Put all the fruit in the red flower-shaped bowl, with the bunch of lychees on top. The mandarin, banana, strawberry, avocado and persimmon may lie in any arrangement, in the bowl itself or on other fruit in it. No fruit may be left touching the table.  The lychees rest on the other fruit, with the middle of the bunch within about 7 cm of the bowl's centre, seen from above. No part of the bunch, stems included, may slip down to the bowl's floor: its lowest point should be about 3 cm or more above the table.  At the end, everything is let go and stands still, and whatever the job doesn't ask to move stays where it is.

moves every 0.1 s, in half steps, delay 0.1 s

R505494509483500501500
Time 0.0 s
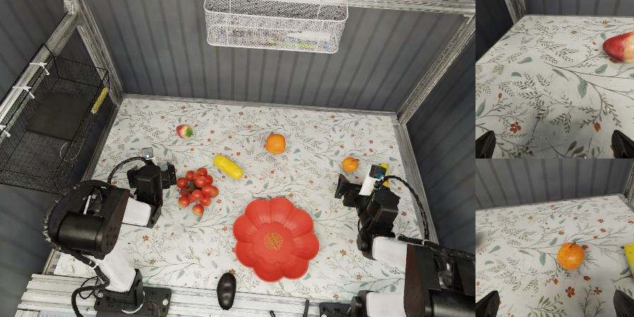C558 R593699361509533594599509488097 L429712380477542588597510521096

R508488517464500500500
R515480534439500500500
R518486539419500501500
R523534538397500503500
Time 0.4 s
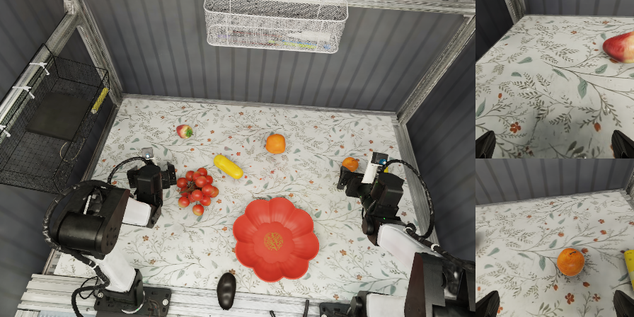C558 R595690370509547588599507486097 L429712380477542588597510521096

R523590525378500505500
R516638507388500505500
R511644491411500504500
R503602469443500502500
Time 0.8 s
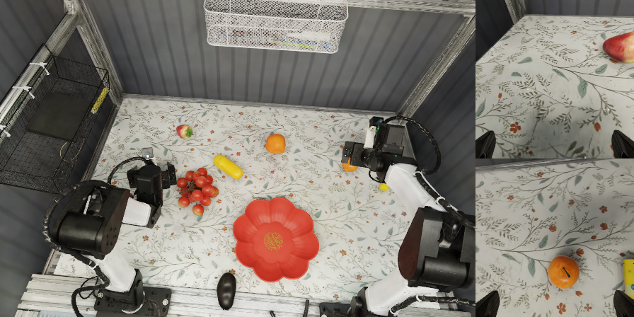C558 R599701381508581558599503483097 L429712380477542588597510521096

R500552472469498499500
R500510484488498497500
R503494498
R504492502
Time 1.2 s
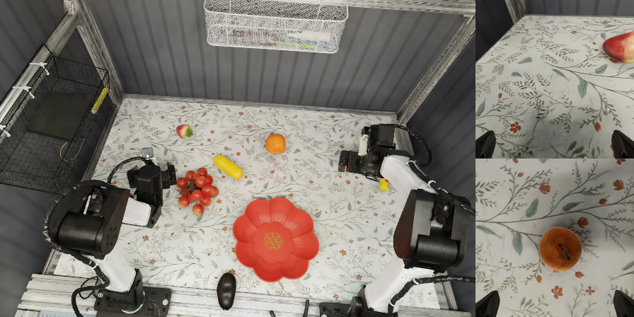C558 R599708377507588547599501483097 L429712380477542588597510521096

R502492503
R502492503
R501496502
hold
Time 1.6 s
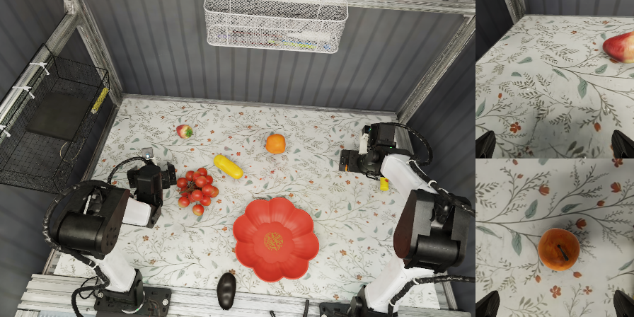C558 R599707377508588546599500484097 L429712380477542588597510521096

hold
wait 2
R504522515
R505542529
R510564541
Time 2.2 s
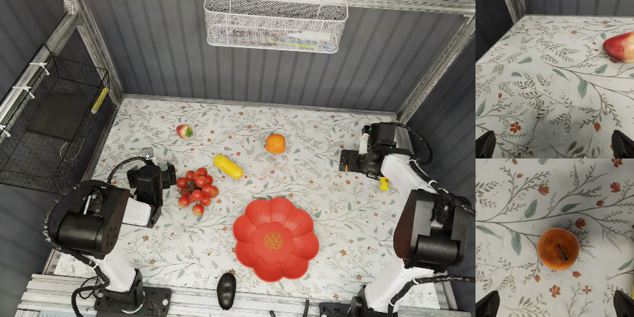C558 R600709378508588546599500484097 L429712380477542588597510521096

R510576548
R509566544
R507550541
R505534535507500499500
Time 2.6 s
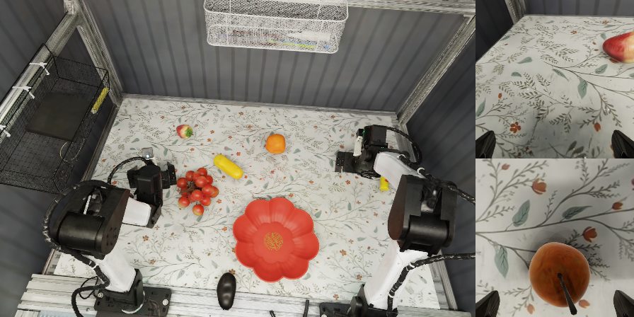C558 R600720383507590543599500484097 L429712380477542588597510521096

R505526532507500499500
R503518523
R504514515
R502510509
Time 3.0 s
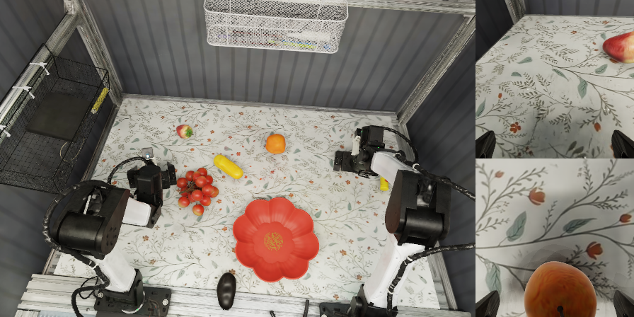C558 R601723386508589545599500484097 L429712380477542588597510521096

R501510507
R499510506
R501510504
R501510504
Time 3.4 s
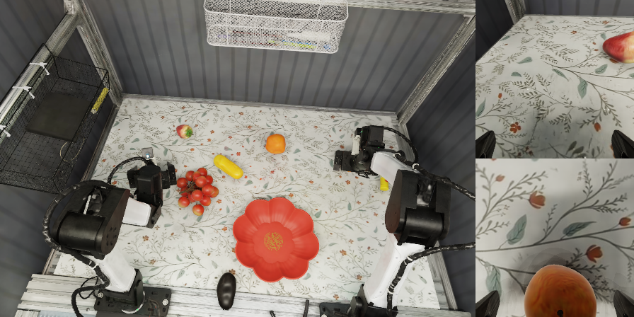C558 R601723387508588546599500484097 L429712380477542588597510521096

R501508502
R500506500
hold
hold
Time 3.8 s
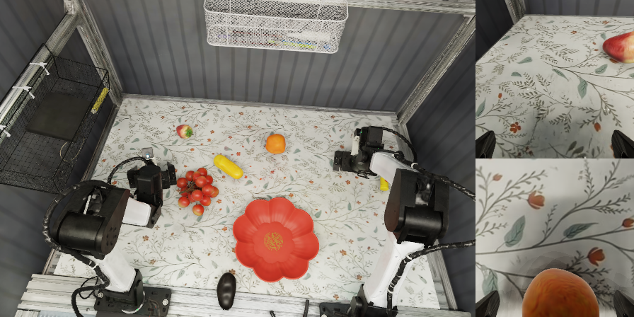C558 R601724387508588546599500484097 L429712380477542588597510521096

hold
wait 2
R498502497498500501494
R499500498498500501494
R500500497498500501488
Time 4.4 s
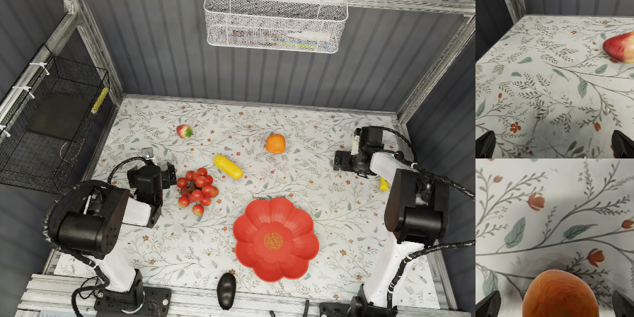C558 R601724387508588546599500484091 L429712380477542588597510521096

R500500497498500501488
R498502497498500501488
R499500498498500501488
R499500498500500500488
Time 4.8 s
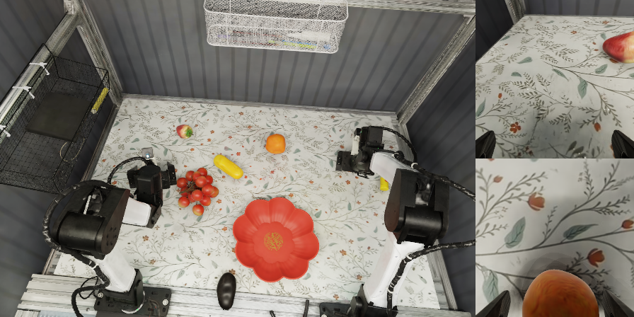C558 R601724387508588546599500484073 L429712380477542588597510521096

R499500498500500500488
R499500498500500500488
R499500498500500500488
R499500498500500500488
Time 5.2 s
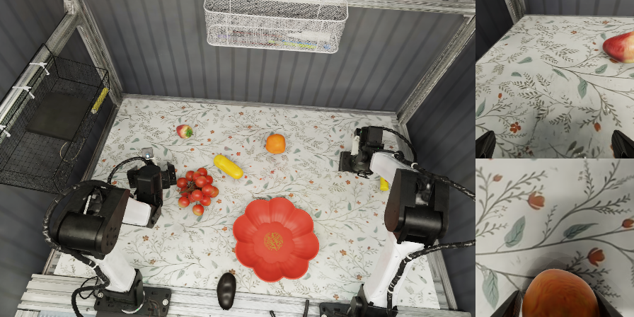C558 R601724387508588546599500484055 L429712380477542588597510521096

R499500498500500500488
R502500499500500500488
R502500499500500500488
R500500500500500500488
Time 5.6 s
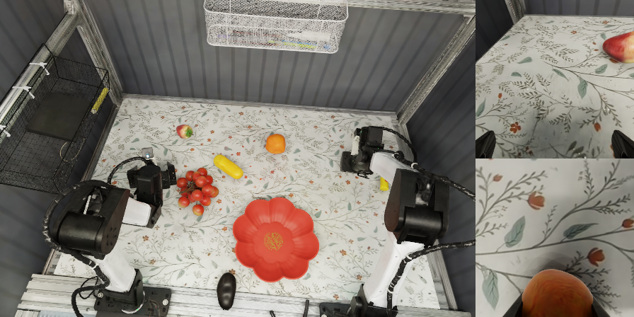C558 R601724387508588546599500484045 L429712380477542588597510521096

R499500498500500500494
R499500498500500500494
R499476498500500500494
R499452498500500500504
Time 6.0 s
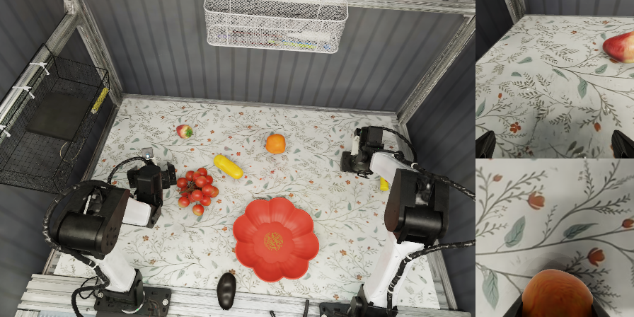C558 R601724387508588546599500484046 L429712380477542588597510521096

R490404490
R479358486
R458326470506504498500
R434320456509504498500
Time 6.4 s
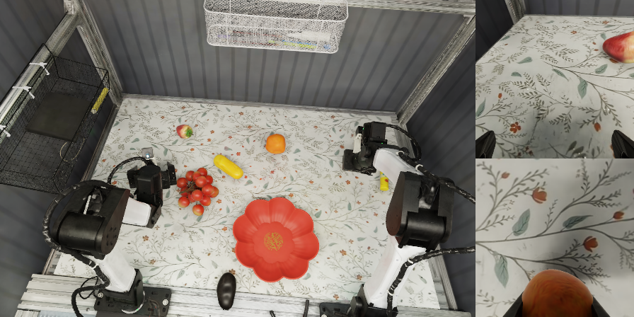C558 R599711385507589545599500484046 L429712380477542588597510521096

R408354427504506499500
R398388408497510500500
R394424393494512499500
R393450383493516501500
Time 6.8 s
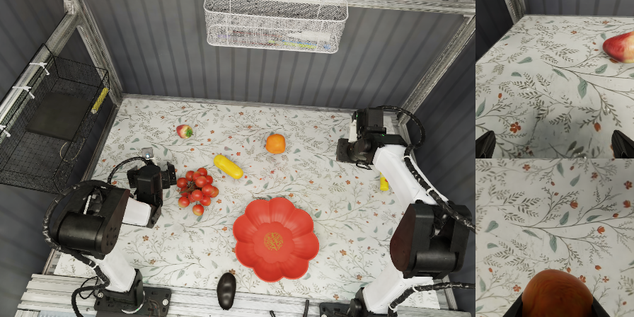C558 R581689375506587549599500486046 L429712380477542588597510521096

R394470380494518499500
R396476383496520498500
R398486389499522498500
R401496389500522497500
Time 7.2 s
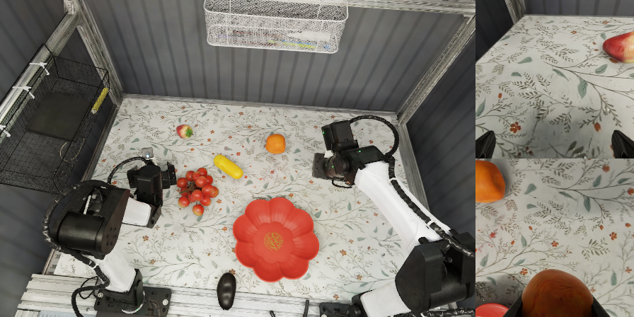C558 R560686357506589545599500486046 L429712380477542588597510521096

R407514393503524498500
R411524395503526498500
R419546406506526498500
R425560416509526498500
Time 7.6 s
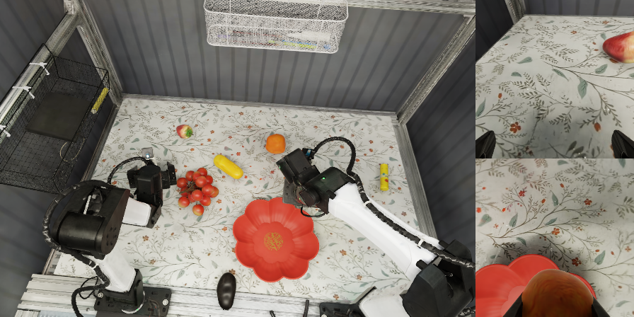C558 R540691339507590543599499484046 L429712380477542588597510521096

R453574445509526498500
R473578473509524498500
R493550498510520500500
R502518512511516501500
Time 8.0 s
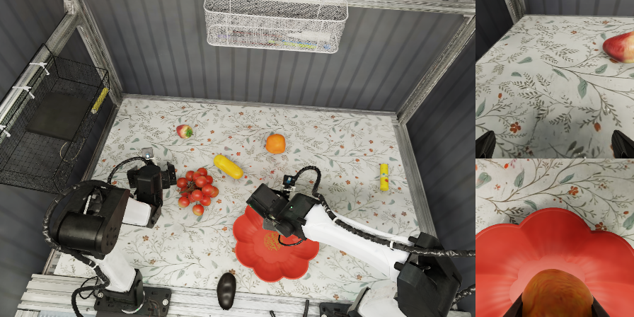C558 R533705330512590541597497478046 L429712380477542588597510521096

R500494516512510503500
R502492512511506501500
R505492509509506498500
R507494505507504497500
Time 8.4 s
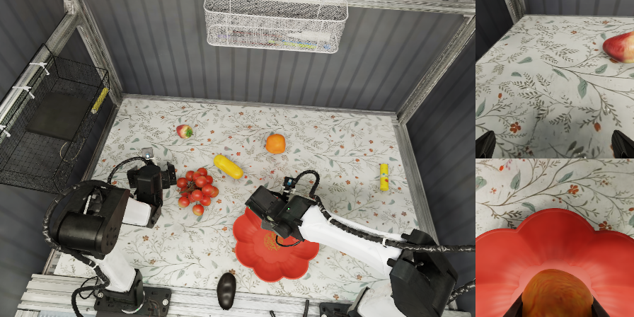C558 R532705331511589543597500475046 L429712380477542588597510521096

R507494502507504497500
R504496502
R503498500
hold
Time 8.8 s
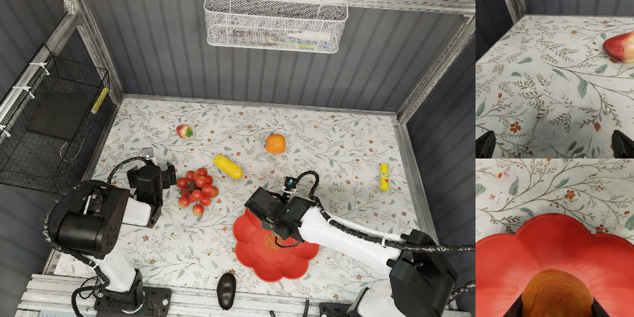C558 R533704331514588546596499473046 L429712380477542588597510521096

hold
hold
hold
R498522501
R498546504
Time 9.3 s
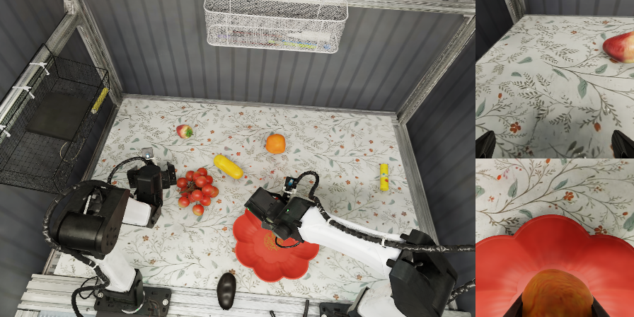C558 R533705331514588546596499473046 L429712380477542588597510521096

R497568505
R495578509
R492574512
R493562513
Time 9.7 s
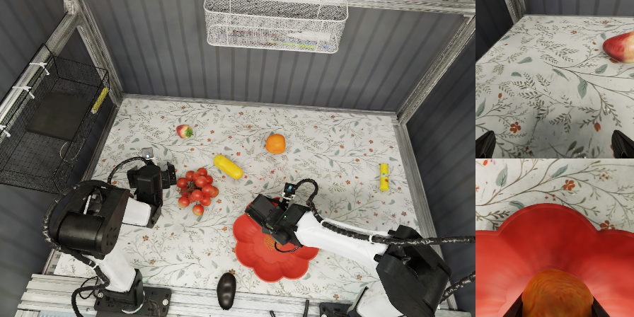C558 R534715331515588545596498473045 L429712380477542588597510521096

R491544515
R492538512
R495526509
R497520505
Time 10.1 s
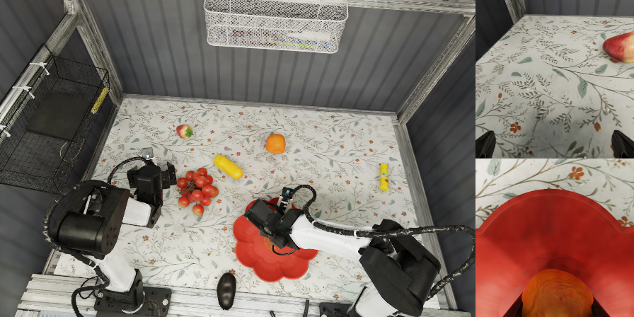C558 R533720332513587547596500473045 L429712380477542588597510521096

R501514504496498498515
R502512503496498498515
R504514502495498497511
R503514500495498497500
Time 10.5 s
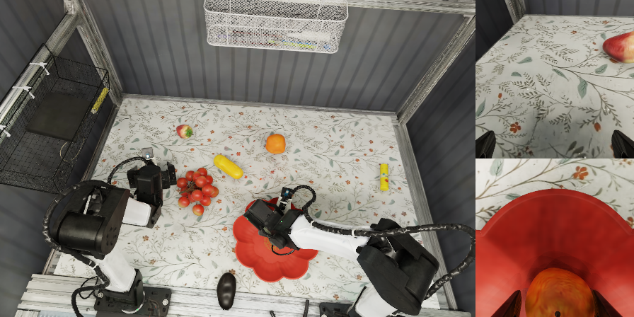C558 R532721332512587547596501473060 L429712380477542588597510521096

R503512500
R500506500
hold
hold
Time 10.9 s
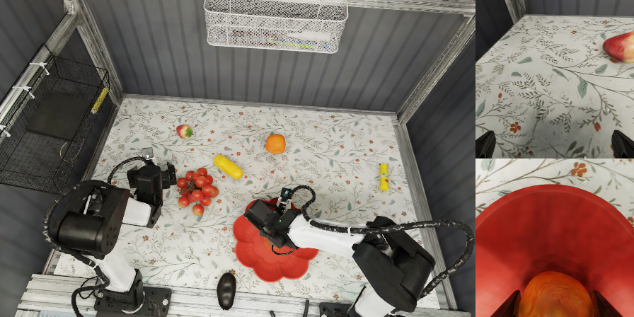C558 R533722332514588546596498473060 L429712380477542588597510521096

R496500501
hold
hold
R497498502
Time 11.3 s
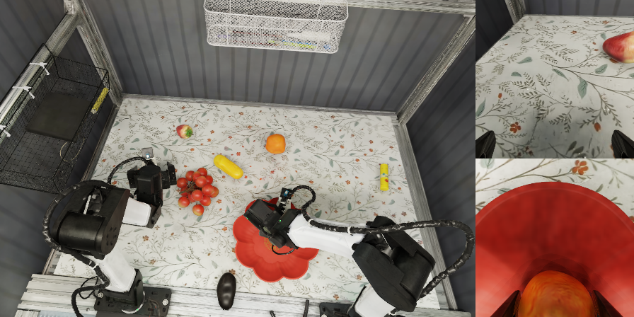C558 R533722332514588545596499474060 L429712380477542588597510521096

R498496501
hold
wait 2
R498470494
R496442485
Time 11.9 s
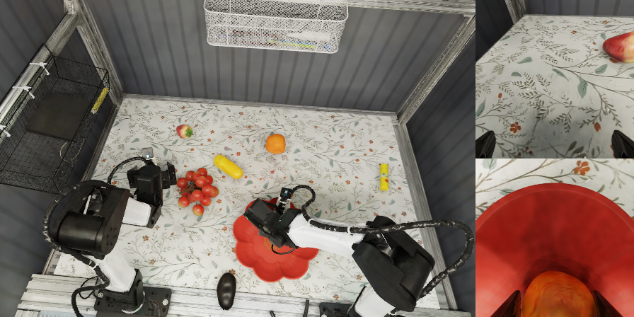C558 R533722332514588545596498474060 L429712380477542588597510521096

R489396480500496500500
R486358476501492502500
R470352501496470498507
R463368524491450492507
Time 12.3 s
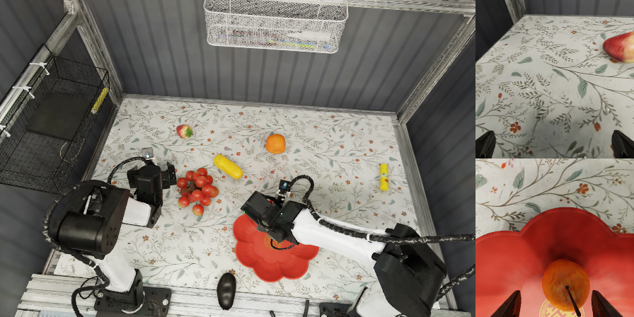C558 R528703333509587548598502478063 L429712380477542588597510521096

R454410552486430486515
R451446567485418481511
R444484581487408477517
R432502585491402479511
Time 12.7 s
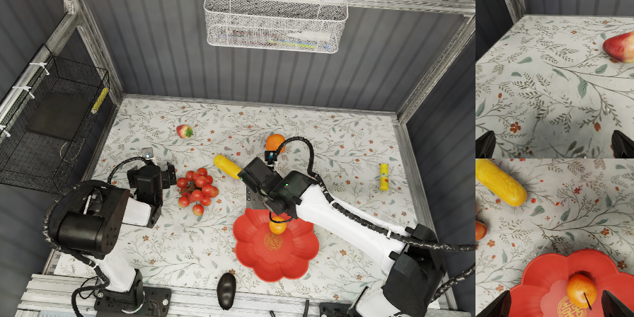C558 R519688346497589546599498510082 L429712380477542588597510521096

R420514595497400487511
R412520604502398490506
R410540608509406495500
R405556609512414498500
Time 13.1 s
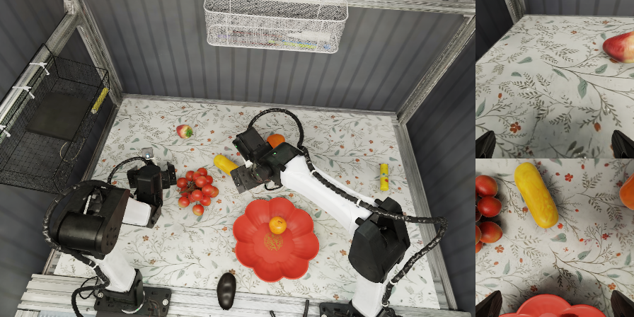C558 R509692364485590540585492551093 L429712380477542588597510521096

R419566585511436501500
R432566565508454504500
R454538532507470505500
R467508519508482507500
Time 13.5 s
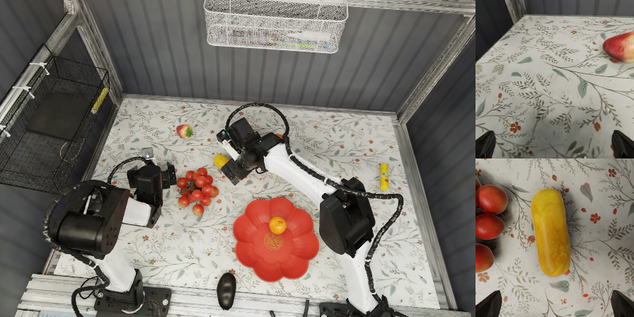C558 R502704374478591536571489570093 L429712380477542588597510521096

R476490512507490509500
R480486511506494508500
R483486508505496509500
R485488507503496507500
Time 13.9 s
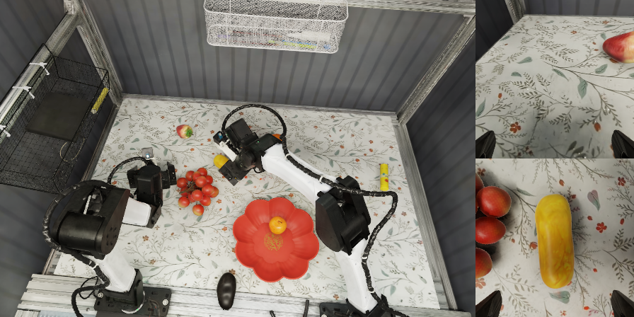C558 R500705375475590536567489573093 L429712380477542588597510521096

R487490506503498507500
R491494505
R494496502
hold
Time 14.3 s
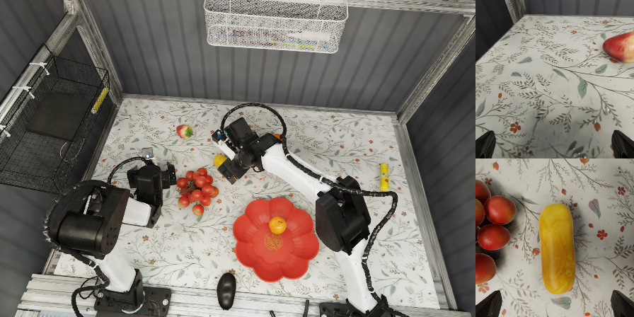C558 R498704376472588537567490574093 L429712380477542588597510521096

hold
hold
hold
R503500498
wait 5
R496524508
R487550518500500497500
R480574529500498497500
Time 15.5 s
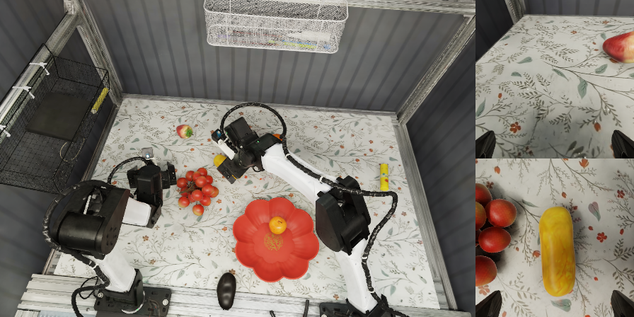C558 R497704377471588538567490574093 L429712380477542588597510521096

R474600538499496496500
R474594538499496496500
R475574536
R479544532
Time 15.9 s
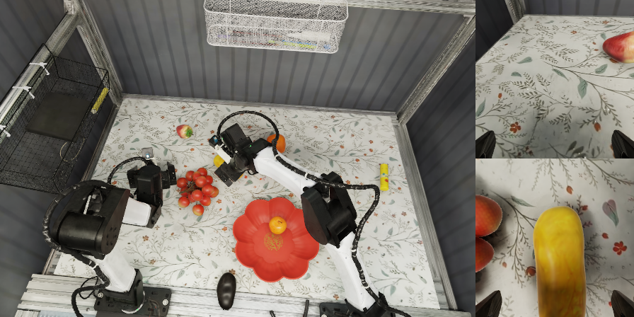C558 R495719380474590535566490575093 L429712380477542588597510521096

R481528528507498502500
R486520521506498501500
R490520516
R493520511
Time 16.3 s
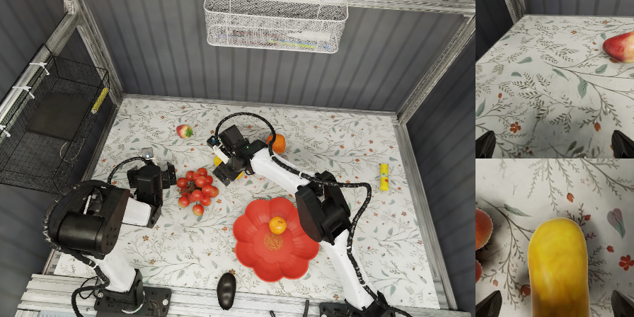C558 R493720383472589537566489575093 L429712380477542588597510521096

R495518509
R496518508
R496518508
R497518505
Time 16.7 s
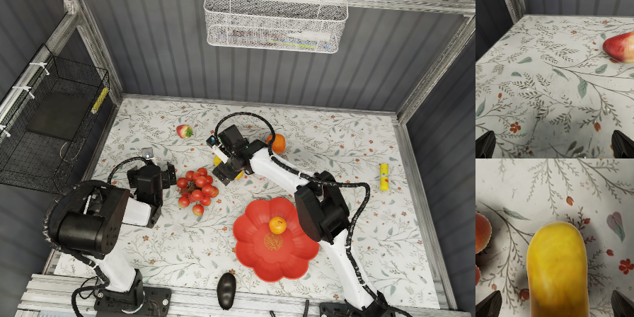C558 R492721383472588537565489575093 L429712380477542588597510521096

R500512503
R500504503
R500496503
R500496503
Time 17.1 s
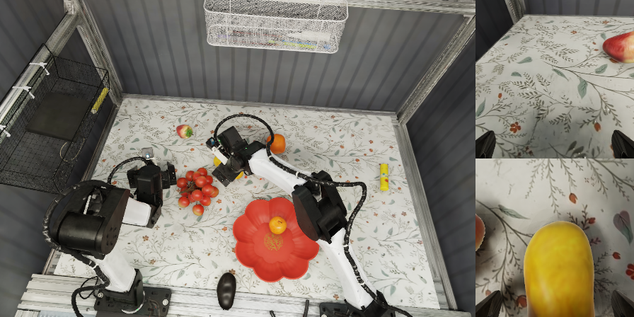C558 R492723383472589537565489575093 L429712380477542588597510521096

hold
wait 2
R500500500500500500494
R500500500500500500494
R500500500500500500488
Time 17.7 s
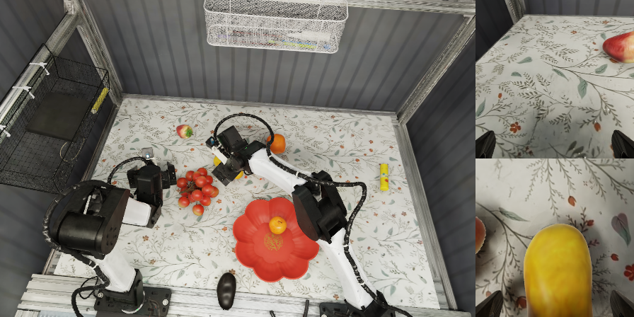C558 R492722384472589537565489575088 L429712380477542588597510521096

R500500500500500500488
R500500500500500500488
R500500500500500500488
R500500500500500500488
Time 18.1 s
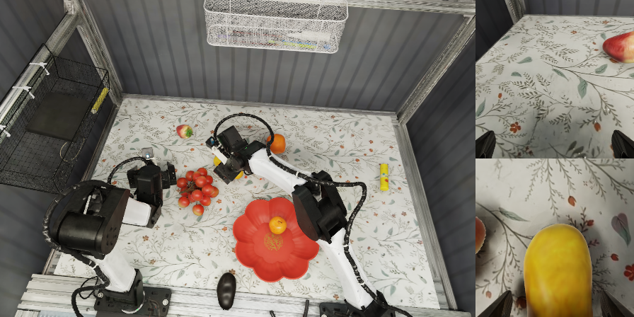C558 R492722384472589537565489575072 L429712380477542588597510521096

R500500500500500500488
R500500500500500500488
R500500500500500500488
R500500500500500500488
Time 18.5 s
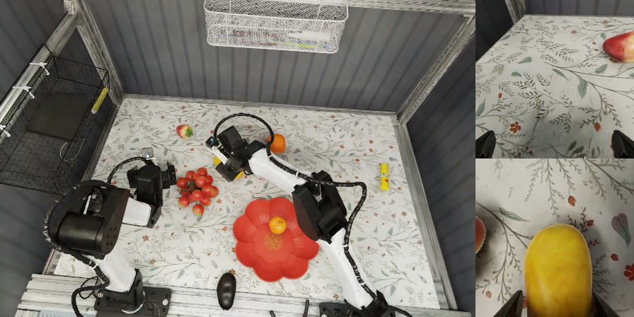C558 R492722384472589537565489575052 L429712380477542588597510521096

R500500500500500500488
R500500500500500500488
R500500500498500501488
R500500500498500501488
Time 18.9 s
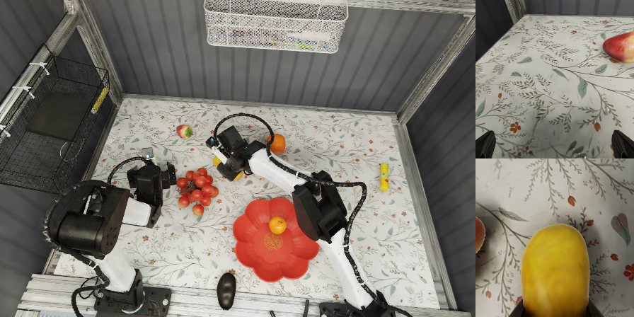C558 R492722384472589537565489575037 L429712380477542588597510521096

R499500498500500500488
R502500499500500500494
R502502499500500500494
R502474496500502500494
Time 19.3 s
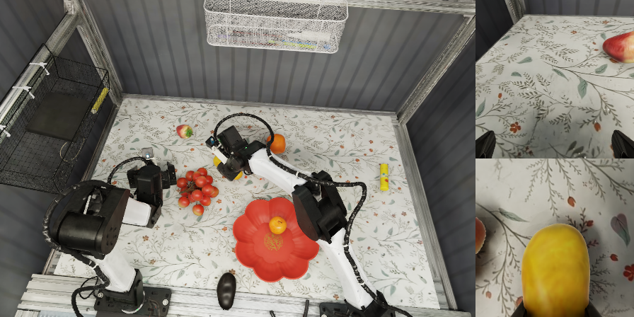C558 R492722384472589537565489575037 L429712380477542588597510521096

R504448492500502500504
R519414457496518498500
R536384423494532499500
R553368383494548499500
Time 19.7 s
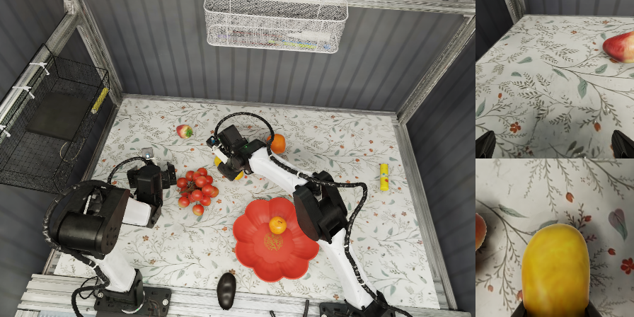C558 R495719380477590536569489572037 L429712380477542588597510521096

R556364358497558500500
R560388347498566501500
R571420343499574498500
R585450340499580498500
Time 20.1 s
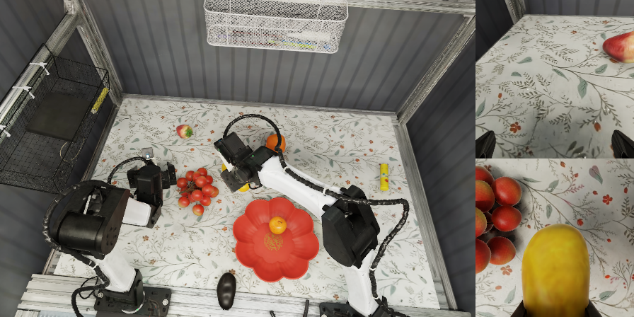C558 R501700358486590540584490553037 L429712380477542588597510521096

R591462342502584496500
R593476344507584499500
R594486345512586498500
R585516378513572500500
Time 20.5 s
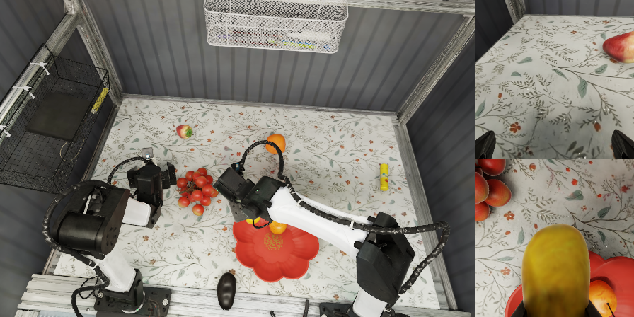C558 R511697332501591542597489521037 L429712380477542588597510521096

R572536414513560500500
R554530459512544498500
R537510488510530500500
R520488502512518503500
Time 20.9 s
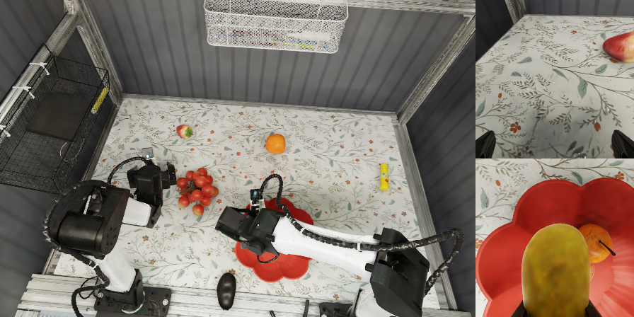C558 R518703321512590543599487499037 L429712380477542588597510521096

R517488502510510500500
R517488499509506498500
R519490498506504498500
R517490496
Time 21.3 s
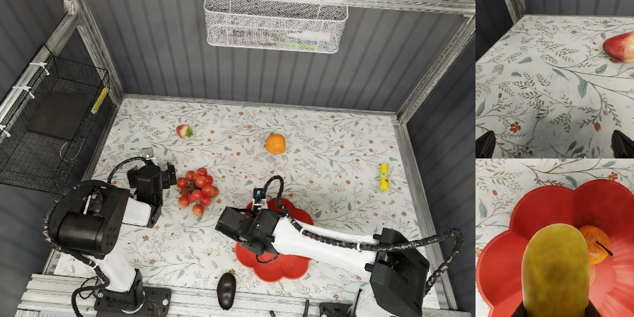C558 R518703321512589545599488495037 L429712380477542588597510521096

R513490497
R507492497
R505498496
R505504496
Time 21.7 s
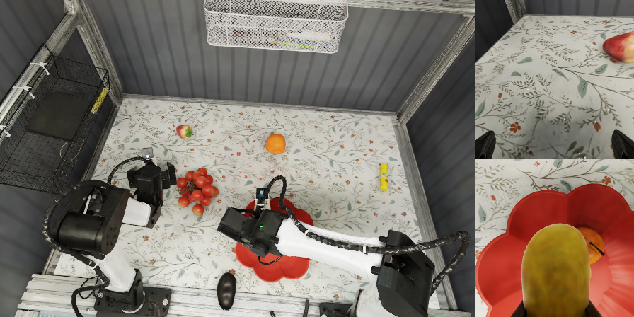C558 R519702321512588546599489494037 L429712380477542588597510521096

R503504498
hold
hold
hold
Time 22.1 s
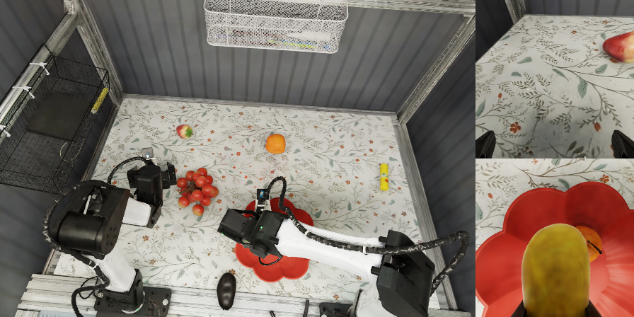C558 R520702321513588546599488494037 L429712380477542588597510521096

hold
R498524501
R498548501
R497572502
R491582507
R485578510
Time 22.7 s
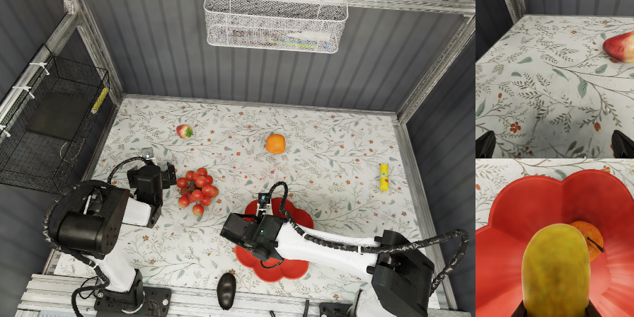C558 R521709320514588545599487495037 L429712380477542588597510521096

R485570510
R483552511
R486544511
R489532509
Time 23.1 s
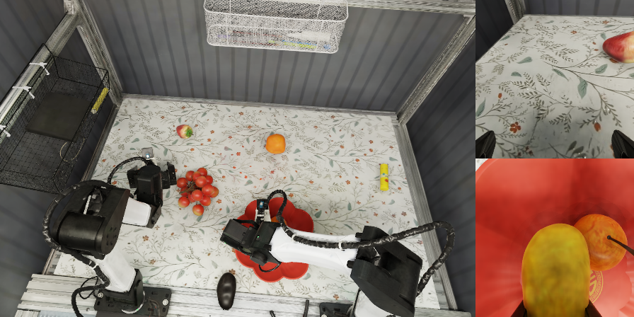C558 R520717320514588546599488494037 L429712380477542588597510521096

R492524506
R494518505499500498515
R497516505499500498515
R498516504499500498510
